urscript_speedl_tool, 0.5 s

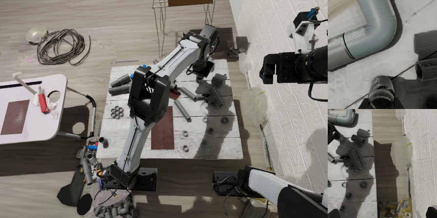R 267 395 260, 1 89 45, 100 1 -5, 95. L 94 643 451, 16 96 22, 82 -1 -57, 28. Camera 700, -10 91 40, 99 11 0

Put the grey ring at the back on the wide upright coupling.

speedl(in_tool([0.000, 0.000, 0.000, 0.00, 0.00, 0.00]), a=5) # right
rq_move(0) # right
speedl(in_tool([0.000, 0.000, 0.001, 0.00, 0.00, 0.00]), a=5) # left
rq_move(187) # left
